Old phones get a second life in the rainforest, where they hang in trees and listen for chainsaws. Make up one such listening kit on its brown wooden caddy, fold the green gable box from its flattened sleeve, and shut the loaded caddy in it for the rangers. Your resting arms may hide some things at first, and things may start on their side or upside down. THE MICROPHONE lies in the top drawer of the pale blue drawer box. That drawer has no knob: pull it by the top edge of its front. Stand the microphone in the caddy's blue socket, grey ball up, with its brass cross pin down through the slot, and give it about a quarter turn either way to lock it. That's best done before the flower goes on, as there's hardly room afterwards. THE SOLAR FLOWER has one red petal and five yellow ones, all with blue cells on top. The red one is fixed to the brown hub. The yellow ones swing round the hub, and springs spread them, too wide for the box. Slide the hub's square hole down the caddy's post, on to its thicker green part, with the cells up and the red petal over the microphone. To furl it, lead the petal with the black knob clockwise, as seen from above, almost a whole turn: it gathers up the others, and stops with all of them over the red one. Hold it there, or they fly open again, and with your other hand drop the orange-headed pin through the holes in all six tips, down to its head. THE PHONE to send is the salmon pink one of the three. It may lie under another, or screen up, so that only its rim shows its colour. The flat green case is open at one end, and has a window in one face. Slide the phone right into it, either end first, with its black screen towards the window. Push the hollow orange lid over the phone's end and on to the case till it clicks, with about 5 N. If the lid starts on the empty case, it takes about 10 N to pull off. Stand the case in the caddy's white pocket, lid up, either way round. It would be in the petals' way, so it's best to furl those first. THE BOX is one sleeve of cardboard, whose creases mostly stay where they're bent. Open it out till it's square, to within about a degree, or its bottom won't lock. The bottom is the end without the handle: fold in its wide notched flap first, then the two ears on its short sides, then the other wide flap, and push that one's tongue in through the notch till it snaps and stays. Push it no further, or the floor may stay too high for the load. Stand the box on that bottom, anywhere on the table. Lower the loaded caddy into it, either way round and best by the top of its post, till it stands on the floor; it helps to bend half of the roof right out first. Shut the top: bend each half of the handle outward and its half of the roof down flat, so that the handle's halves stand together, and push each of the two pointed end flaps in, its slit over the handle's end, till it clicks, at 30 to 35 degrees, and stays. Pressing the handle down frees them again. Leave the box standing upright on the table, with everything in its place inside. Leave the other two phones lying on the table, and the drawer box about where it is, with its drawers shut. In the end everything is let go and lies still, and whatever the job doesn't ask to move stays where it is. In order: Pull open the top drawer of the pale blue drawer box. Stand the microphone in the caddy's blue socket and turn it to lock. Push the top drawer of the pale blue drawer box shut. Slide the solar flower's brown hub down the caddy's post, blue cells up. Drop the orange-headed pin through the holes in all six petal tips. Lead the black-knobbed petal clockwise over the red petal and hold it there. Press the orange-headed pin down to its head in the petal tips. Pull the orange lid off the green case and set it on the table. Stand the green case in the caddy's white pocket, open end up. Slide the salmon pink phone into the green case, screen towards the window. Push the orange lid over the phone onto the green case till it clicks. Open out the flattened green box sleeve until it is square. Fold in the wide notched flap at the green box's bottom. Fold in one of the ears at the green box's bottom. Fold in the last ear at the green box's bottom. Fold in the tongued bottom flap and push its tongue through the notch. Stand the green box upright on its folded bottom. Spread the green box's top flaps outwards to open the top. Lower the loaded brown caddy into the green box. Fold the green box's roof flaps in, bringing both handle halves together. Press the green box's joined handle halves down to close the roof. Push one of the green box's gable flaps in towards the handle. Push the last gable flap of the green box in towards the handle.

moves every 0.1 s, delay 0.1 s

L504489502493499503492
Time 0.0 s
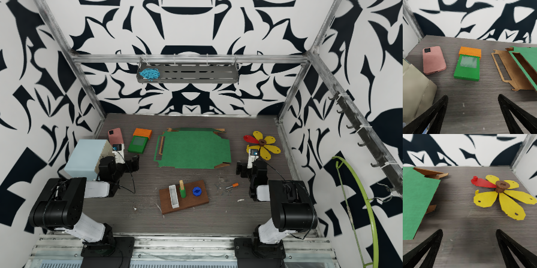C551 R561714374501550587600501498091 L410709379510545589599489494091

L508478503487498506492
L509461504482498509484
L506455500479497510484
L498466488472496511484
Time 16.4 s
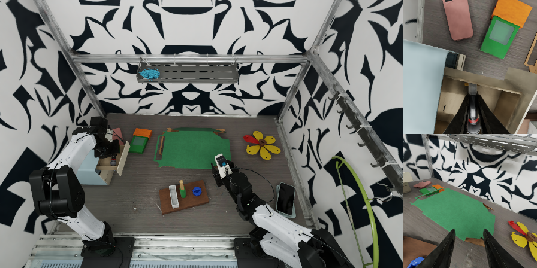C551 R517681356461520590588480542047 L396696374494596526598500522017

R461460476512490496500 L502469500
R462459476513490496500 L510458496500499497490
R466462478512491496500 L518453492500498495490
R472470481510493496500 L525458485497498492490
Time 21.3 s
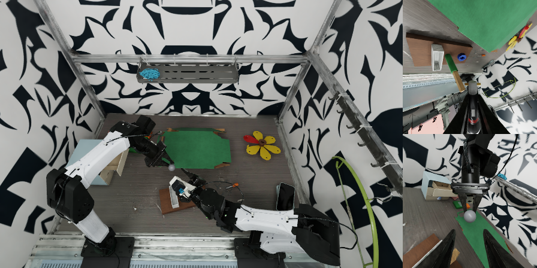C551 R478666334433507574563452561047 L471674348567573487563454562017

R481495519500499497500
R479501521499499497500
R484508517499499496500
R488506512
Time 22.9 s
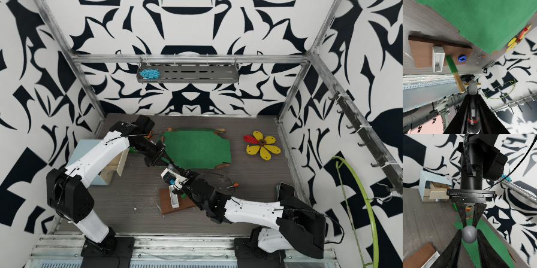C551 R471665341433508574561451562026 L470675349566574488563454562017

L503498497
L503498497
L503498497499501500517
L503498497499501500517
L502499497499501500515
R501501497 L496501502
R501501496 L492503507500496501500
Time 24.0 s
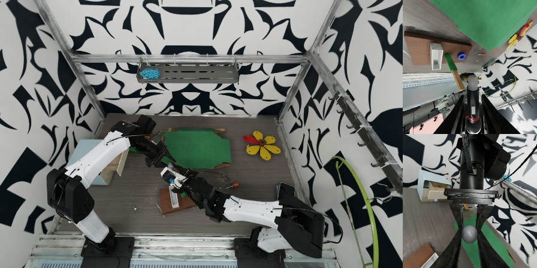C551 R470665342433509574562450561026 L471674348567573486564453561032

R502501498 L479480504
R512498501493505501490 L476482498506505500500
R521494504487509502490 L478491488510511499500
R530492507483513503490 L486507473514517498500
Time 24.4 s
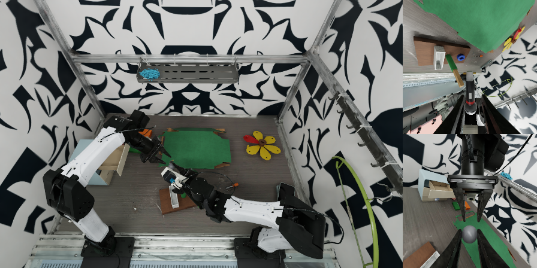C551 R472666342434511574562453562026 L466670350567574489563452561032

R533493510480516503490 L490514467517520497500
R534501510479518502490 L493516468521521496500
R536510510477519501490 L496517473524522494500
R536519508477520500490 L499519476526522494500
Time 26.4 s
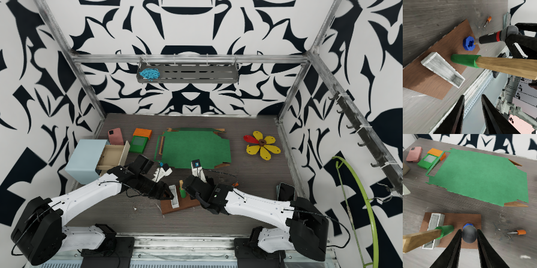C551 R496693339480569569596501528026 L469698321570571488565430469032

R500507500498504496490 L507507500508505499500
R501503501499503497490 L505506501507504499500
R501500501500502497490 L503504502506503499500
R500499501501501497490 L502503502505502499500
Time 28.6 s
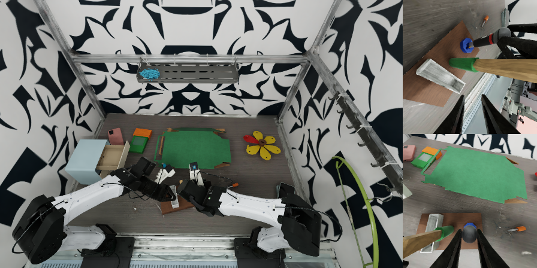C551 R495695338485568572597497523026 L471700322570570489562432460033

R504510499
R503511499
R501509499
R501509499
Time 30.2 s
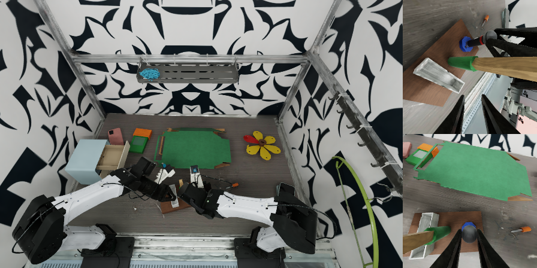C551 R496701338486567573598497521026 L471701321570571489562432460033

R501505498
R501504498
R501503498
R501503498
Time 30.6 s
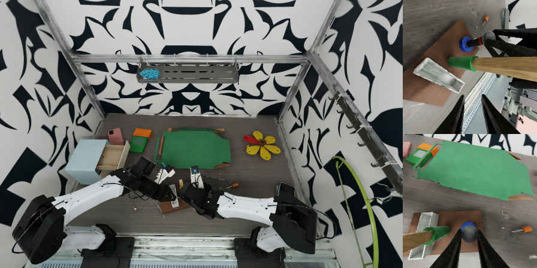C551 R496702338486567573598497521026 L471701321570571489562432460033

R501502498
R501502498
R501502498
R501502498
R501502499
R501502499
R501502499
R501502498
R501502498
R501502499499492499490 L487498506503499507467
R500502499499484499490 L473497512506498514467
R499501498499477499490 L464496521509499520485
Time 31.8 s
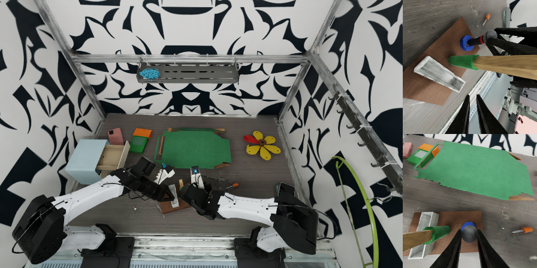C551 R496702338484567573597498524026 L470701321568572489564434461007

R497501497499473498490 L459495527511499522500
R496502497500470496490 L458497529511500525500
R496502497501469495490 L457502528509501527500
R496502497502469495490 L457504530508501528500
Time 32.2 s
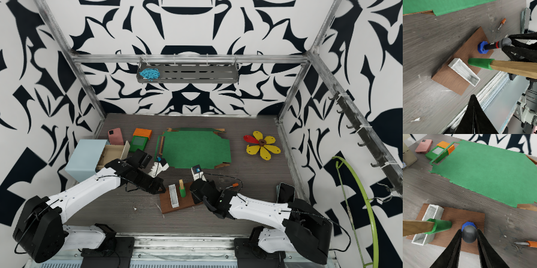C551 R496702338466567566590502544026 L461699329554584498576451458000

R496502496502469496490 L457503532509501528500
R496502496502469496490 L456502534509501528500
R496502496502469496490 L456500535509502528500
R496502496503469497490 L455498535508502529500
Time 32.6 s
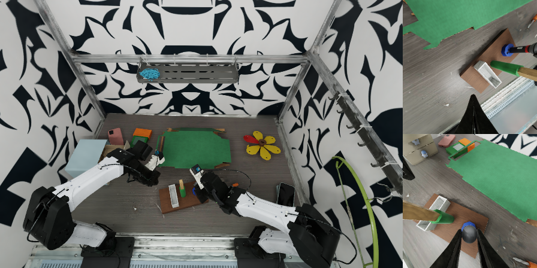C551 R496702339450568554575502567026 L451700339532595504585474455000

R496502495503469497490 L455496535508502529500
R496502495503469497490 L454494533508501529500
R496502495503469497490 L452492533508501529500
R496502496502469497490 L451490532507501529500
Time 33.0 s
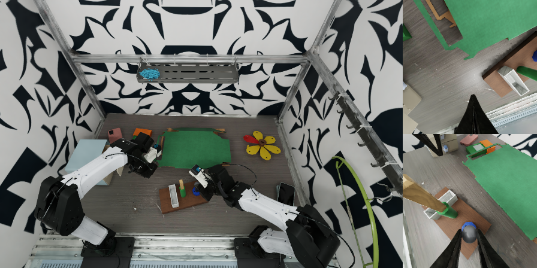C551 R496701338437567540554501584026 L441699350509599512588498453000

R496502496502469497490 L450488532507501530500
R497502496502470498490 L451488530506501529500
R497502495502473498490 L453488526506501527500
R497502495502476498490 L459488522505501523500
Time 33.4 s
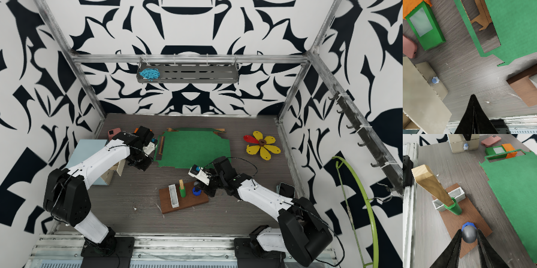C551 R495701339429567522530501595026 L430697360485597518585522453000

R498502496502480498490 L464489519504500520500
R499502497501484498490 L470490517503500517500
R499502497501487499490 L473492515503500515500
R499502497501489499490 L476492513502500513500
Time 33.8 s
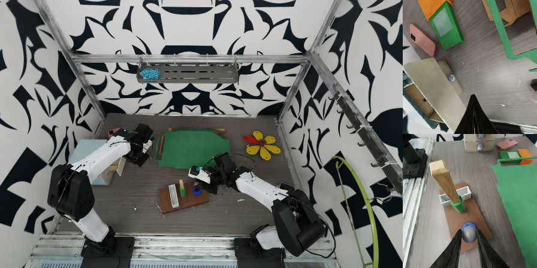C551 R495702338426567510513500599026 L423696365470593522581536454000

R499502498500490499490 L479492511502500511500
R499502498500492498490 L481492512503500510500
R499501499500493498490 L482492511503500509500
R499502499500493498490 L483493511503500509500
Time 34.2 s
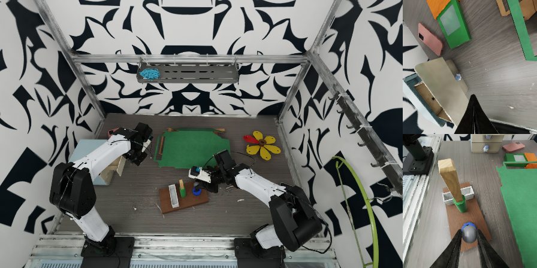C551 R495702338425566505506499600026 L419696367464591522578542454000

R499501500500494499490 L485493510502499508500
R499501500499488499490 L488493509502499507500
R499501499499481499490 L490493508502499505500
R498501499499476499490 L490493505502500505500
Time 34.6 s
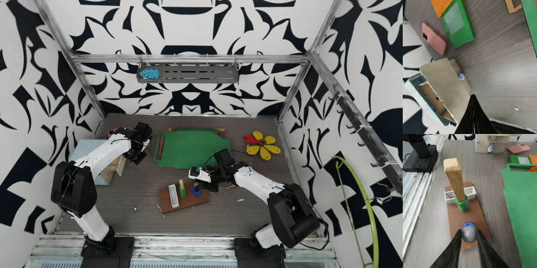C551 R495702338426567500499499600026 L417696368461589523576545454000

R499502497500473499490 L491494505502500504500
R500502496501479500490 L491494504502499504500
R501502495502486500490 L492495504502499503500
R501502496502491500490 L495496503
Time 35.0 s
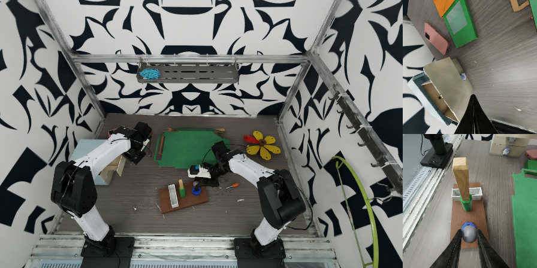C551 R494701338427566484479501598026 L416695369459588523575547454000

R501501498502495499490 L498497502
R501501500500497499490 L500498501
R500501500
hold
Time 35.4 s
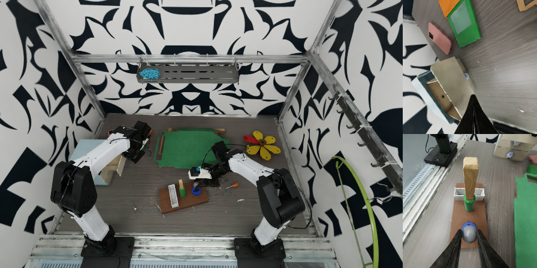C551 R495702338427566482474498597026 L415694369457587524574549455000

hold
hold
hold
hold
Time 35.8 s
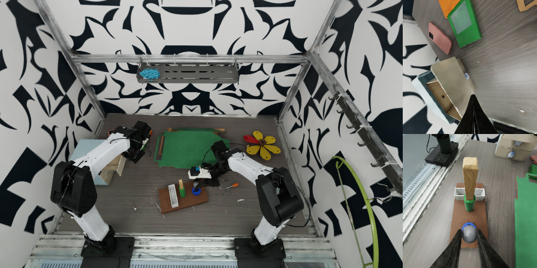C551 R495702338428566481473499596026 L415694369457587524574549455000

R501501500500500499514 L490500500
R501501500500500499514 L480500500
R501501500500500499512 L471500500
R500499502 L468500498
R508487506503500501500 L469500497
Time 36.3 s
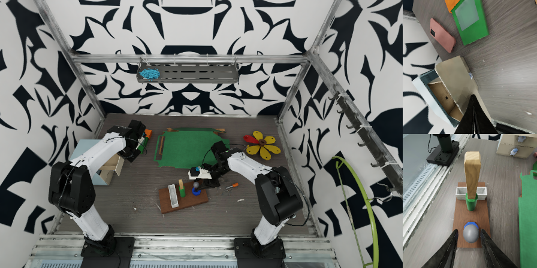C551 R495702337429567479473502596038 L408694371456587523575549456000

R517477509503500501500 L469499497
R526470515503503500524 L470499497
R532467519502507500524 L472499497
R527474512501506500513 L480500498
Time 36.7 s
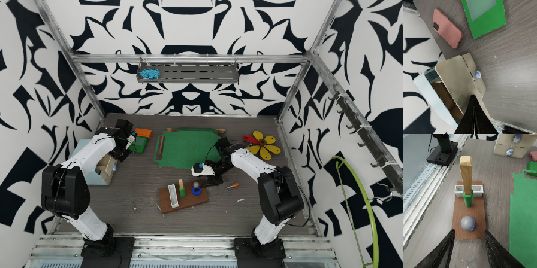C551 R500698341429568481476501597055 L398694371457587523575549456000

R527481514500510499500 L480500498
R528487519500513499500 L479500498
R525490520500513499500 L481499498
R528491525501516498500 L486499498
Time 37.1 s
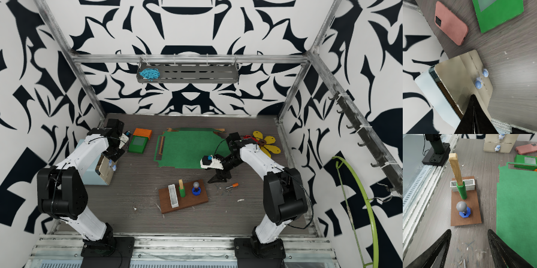C551 R509695346428568488486504599062 L391694371457587523575549455000

R528492527500517498500 L491499498
R525494525500516498500 L495499498
R528495529500517498500 L494499498
R529498531499518498500 L493499498
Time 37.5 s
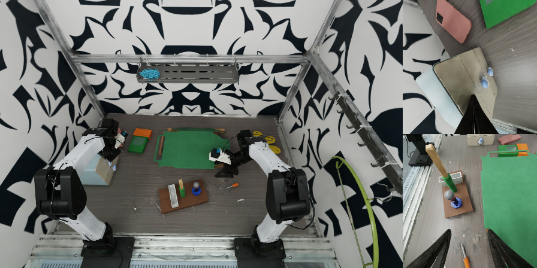C551 R518694353428570498502506600062 L387694371457587522575549454000

R527499530499517498500 L493499498
R530503532499518497500 L494499498
R531504532498518497500 L495499497
R530503531499517498500 L496499497
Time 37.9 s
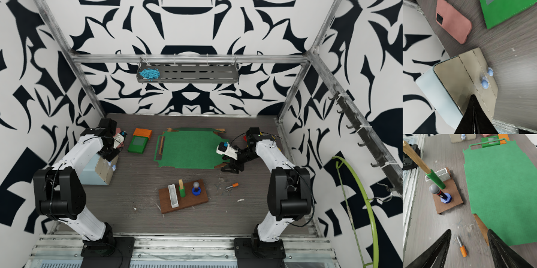C551 R527695360431572507519509598062 L387694371458588523575548453000

R532503533499518498500 L509499497502499499540
R533503533499518497500 L523500497502499498540
R531502531500517497500 L528499498503498498540
R534502531500518497500 L533498499504497492515
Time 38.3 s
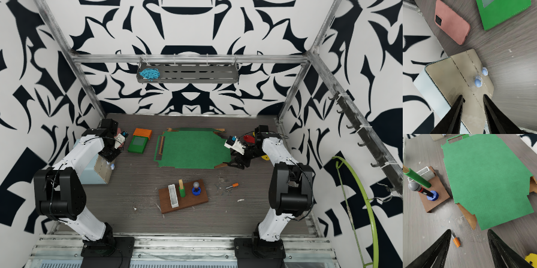C551 R537697368434574516536512593062 L389695371459588524575547453041

R536502531500519497500 L536499500505496486509
R534502530500518497500 L533499500505495484500
R536502531500518497500 L537498501507495481500
R538501532500519497500 L541496503507495479500
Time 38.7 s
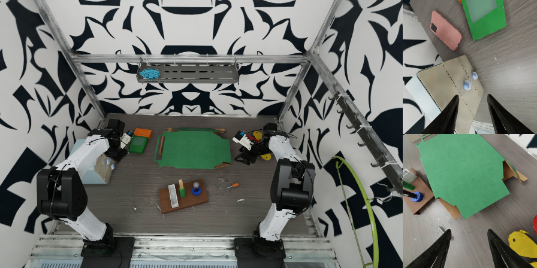C551 R547699375440576525551513585062 L397696372466591525580542457053

R536501530500518498500 L540495503507496479500
R538501530500519497500 L541495504507496478500
R539501530500519497500 L542495504507496477500
R537500528501518497500 L541494505507496479500
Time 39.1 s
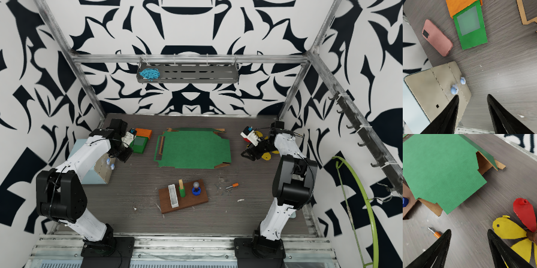C551 R557700382447578532565514574062 L406695372480594529587530462053

R540501529501519497500 L543494505507496478500
R541502529501520497500 L544495504507496477500
R539502529501519497500 L541496503506497478500
R541504530501519497500 L542496503506497478500
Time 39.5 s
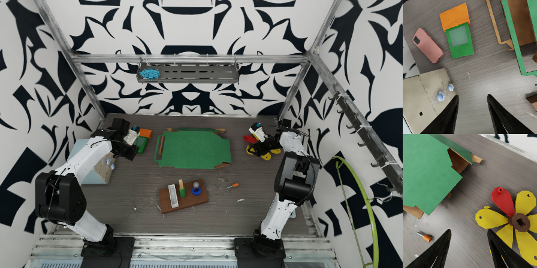C551 R568702388455580538577514562062 L416694373495594534593517467053

R542505530501519497500 L543495504505497478500
R542506530501519498500 L543495504505497478500
R542510529501519498500 L543493504505497478500
R542513529501519498500 L542492504505497477500
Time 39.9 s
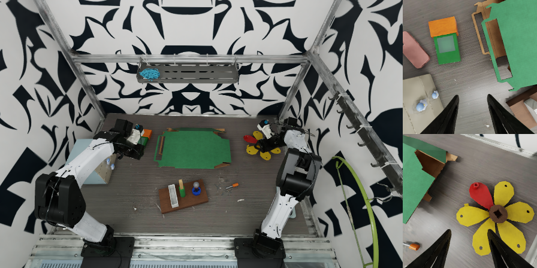C551 R579705395463582543587514547062 L426694374510592538596502471053

R541514529501519497500 L542491505505498477500
R531508523502514497500 L548489506506498474500
R521501517503509498500 L553487507506498472500
R513495512504505498500 L558485508506498469500
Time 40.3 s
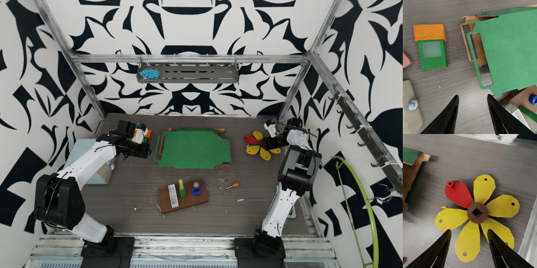C551 R588711400470584545593515534062 L436693376525587542595485474053

R510493511505504498500 L559481510506498468500
R509495509504503498500 L559479511506498467500
R509496509504503498500 L559477511506498466500
R508496507504502498500 L559476511505499466500
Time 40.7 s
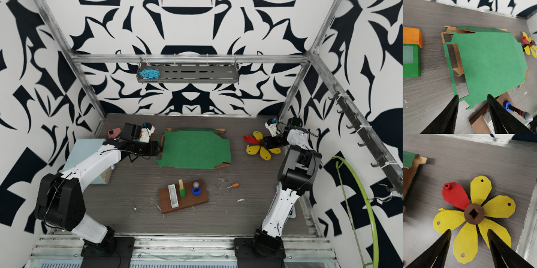C551 R589710401472584547594514532062 L451691378545576546589462476053

R506497506503502499500 L559476511505499466500
R503497504 L545480509504500474500
R500498502 L544483509503501475500
R499499501 L545484509502502474500
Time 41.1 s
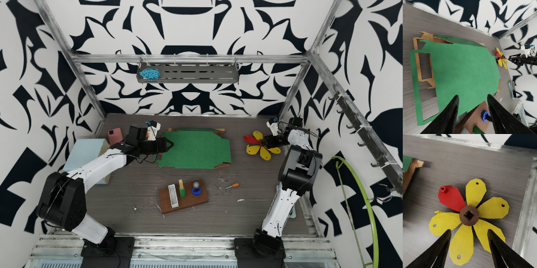C551 R591710402474583549595512530062 L464685381561560551577441477053

L538488506501502479500
L542486504501503477500
L544481504502503474500
L537484503502503478500
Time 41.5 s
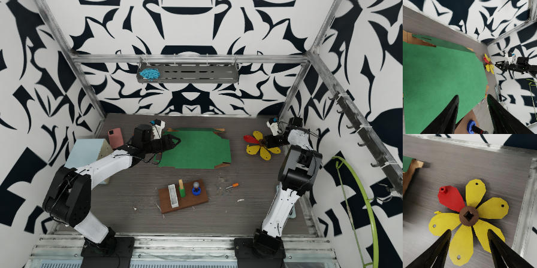C551 R591710403474583550595512530062 L474682383571547553565427478053

L539483502502504477500
L542478503502504475500
L548474503503505471500
L551473502503505469500
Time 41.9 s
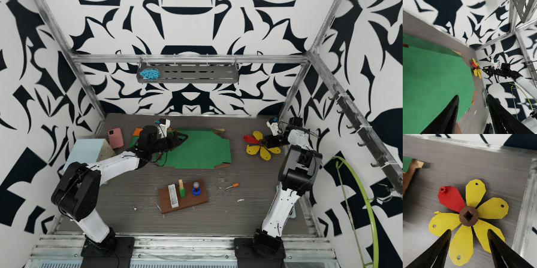C551 R591710403474583550595512530062 L484679385578532553549416478053

L549468501504505468500
L546461501505505467500
L543455502506505466500
L541452502507504465500
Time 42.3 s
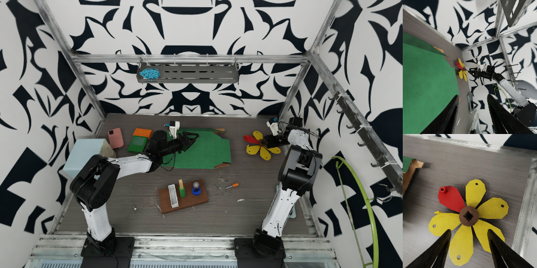C551 R591710403474583550595512530062 L498677386586512550525406478053

L538454499507504465500
L534459496506504467500
L524466494505504474500
L519468494505503476500
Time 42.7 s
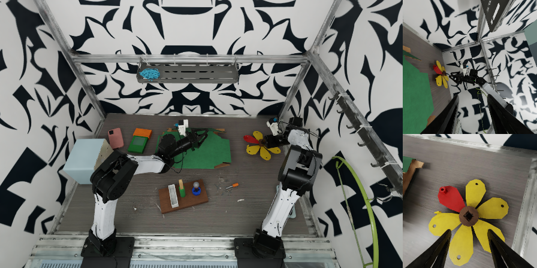C551 R591710403474583550595512530062 L509669387586486549498403476053

L516471494505503478500
L517475494504503479500
L515484492503503484500
L513487491503503486500
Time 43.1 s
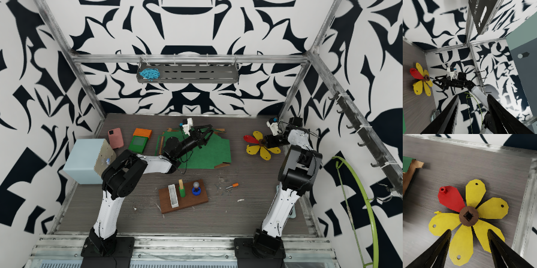C551 R591710403474583550595512530062 L514663388582469548480406474053

L511488492503503487500
L511488493503503487500
L512491492503503487500
L513492491502504488500
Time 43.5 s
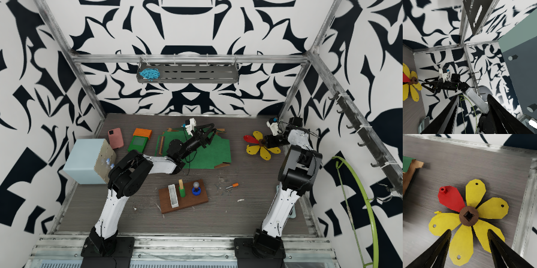C551 R591710403474583550595512530062 L516660388578460548470408473053

L512493491502504488500
L509494492502503491500
L506495492502503494500
L505498492502503496500
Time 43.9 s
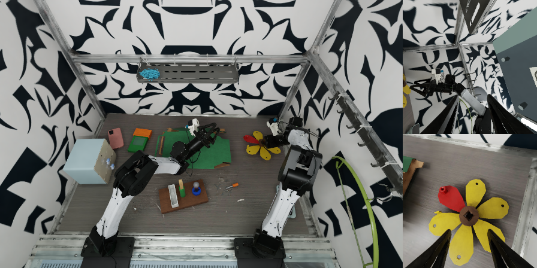C551 R591710402474583550595512530062 L519658387575454547462411473053

L505499492502503497500
L505499492502503498500
L506500493502503498500
L506501493501503499500
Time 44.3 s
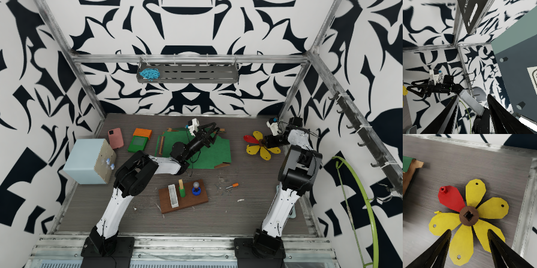C551 R591710402474583550595512530062 L519658387574452547460412473053

L504502495
L502502497
hold
hold
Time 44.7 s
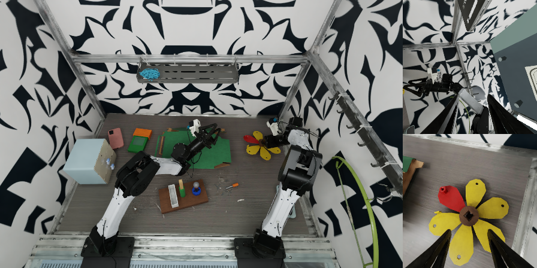C551 R591710402474583550595512530062 L520657386574450545459413473053

hold
L500502500
hold
hold
L500502501
